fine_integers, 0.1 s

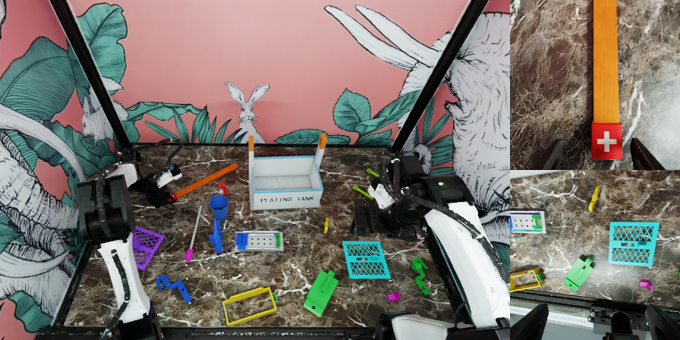R 211 -254 238, 18 16 -97, 0 -99 -17, 93. L 470 351 24, 32 -39 -87, -81 -58 -4, 62. Camera -136 48 887, 64 -1 -76, 0 -100 1
21119,-25377,23779,-29626,223,-2651,9300,46992,35089,2427,25297,-13212,7018,6158

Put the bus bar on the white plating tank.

21113,-25364,23781,-29632,229,-2646,9300,46425,34640,1670,25391,-13152,6639,6133
